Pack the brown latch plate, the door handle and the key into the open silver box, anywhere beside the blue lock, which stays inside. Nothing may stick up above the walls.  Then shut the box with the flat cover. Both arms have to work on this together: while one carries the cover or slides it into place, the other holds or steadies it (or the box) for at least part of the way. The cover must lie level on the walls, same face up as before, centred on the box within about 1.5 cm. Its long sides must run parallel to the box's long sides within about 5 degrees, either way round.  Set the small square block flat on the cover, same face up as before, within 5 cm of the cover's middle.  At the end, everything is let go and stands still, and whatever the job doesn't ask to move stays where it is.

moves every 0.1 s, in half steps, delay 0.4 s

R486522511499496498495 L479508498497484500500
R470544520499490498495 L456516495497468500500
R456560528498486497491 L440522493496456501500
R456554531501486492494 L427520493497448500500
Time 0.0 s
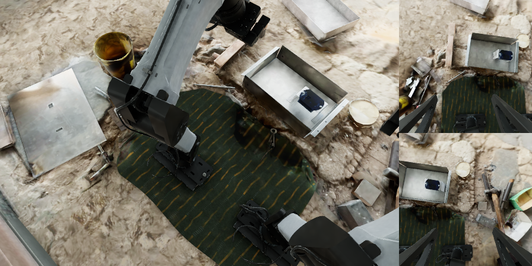C568 R607602290530589534577498436095 L525600359532587537577499436095

R461548532504488489491 L426516495499444498500
R465548534504490489494 L428520497497444500500
R468550534504490489491 L429520499497444500500
R468552537502490489494 L427520500497442500500
R468552534503492490491 L425522497497442500500
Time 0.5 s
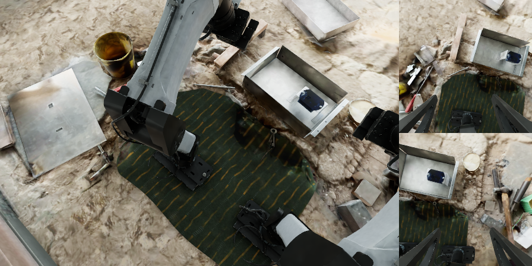C568 R599613294525591534583498444084 L517603358524588540588497452095

R469550536504492489494 L425522494497442500500
R468550534504492489491 L427522493497444500500
R467550535504492489494 L428522494497444500500
R468548537506490488491 L428522494497444500500
R468550537507492490494 L428522491498444501500
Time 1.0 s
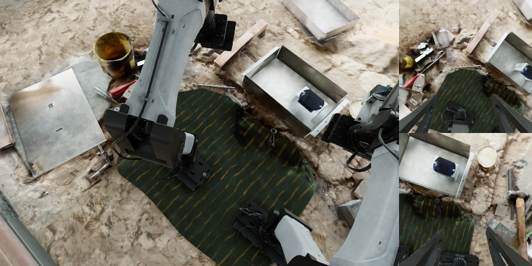C568 R589627300524591535588495453070 L503608357509590543599496486095

R469550539507492490491 L429522489498444501500
R467550540506492491494 L429522489498444501500
R469552541506492491491 L429524489498444501500
R467556540504490492494 L430526487496444501500
R467558540504490492492 L431526485496444501500
